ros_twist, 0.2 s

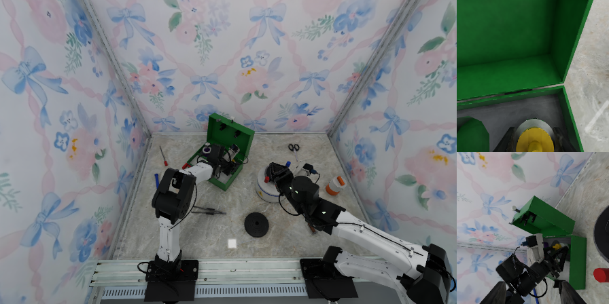R 304 -94 279, 92 31 -26, -12 -40 -91, 52. L 472 61 76, 53 -52 -67, -70 -72 0, 36. Camera -94 95 902, 61 -2 -79, -1 -100 1

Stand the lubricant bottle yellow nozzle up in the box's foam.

right_twist: {linear: {x: 0.000, y: 0.000, z: 0.000}, angular: {x: 0.00, y: 0.00, z: 0.00}}
right_gripper: {position: 0.052}
left_twist: {linear: {x: -0.005, y: 0.001, z: -0.052}, angular: {x: 0.06, y: 0.06, z: 0.00}}
left_gripper: {position: 0.024}
